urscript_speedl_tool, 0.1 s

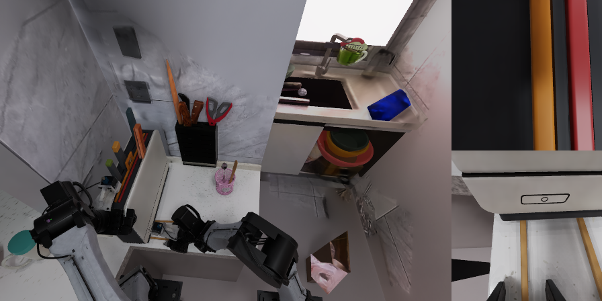R -191 837 242, -72 69 8, 10 -1 100, 37. L -302 633 242, 5 90 44, 100 -2 -7, 95. Camera 851, 2 78 62, 100 -3 0

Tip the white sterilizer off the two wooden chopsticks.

speedl(in_tool([0.000, 0.000, 0.000, 0.00, 0.00, 0.00]), a=5) # right
rq_move(154) # right
speedl(in_tool([0.000, 0.000, 0.000, 0.00, 0.00, 0.00]), a=5) # left
rq_move(0) # left
